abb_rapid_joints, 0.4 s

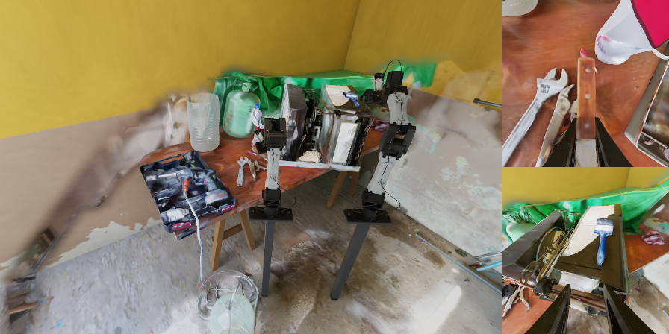R joints -13 92 115 -50 -25 -3, 437 -261 441, 88 22 -42, 18 -97 -15, 46. L joints 1 103 68 -23 -16 -24, 440 281 97, 51 28 -81, 48 -88 0, 25. Camera -818 308 874, 82 2 -58, 3 -100 1
T_ROB_R: MoveAbsJ [-13.4,92.3,115.3,-50.5,-24.9,-2.8], vmax, fine, tool0;
T_ROB_R: g_MoveTo 45.5;
T_ROB_L: MoveAbsJ [0.7,102.7,67.7,-22.5,-15.7,-23.8], vmax, fine, tool0;
T_ROB_L: g_MoveTo 24.7;

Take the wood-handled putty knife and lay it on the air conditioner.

T_ROB_R: MoveAbsJ [-19.1,83.5,109.7,-59.1,-38.3,-16.9], vmax, fine, tool0;
T_ROB_R: g_MoveTo 45.9;
T_ROB_L: MoveAbsJ [4.5,94.7,61.6,-22.8,-6.2,-10.0], vmax, fine, tool0;
T_ROB_L: g_MoveTo 0.0;
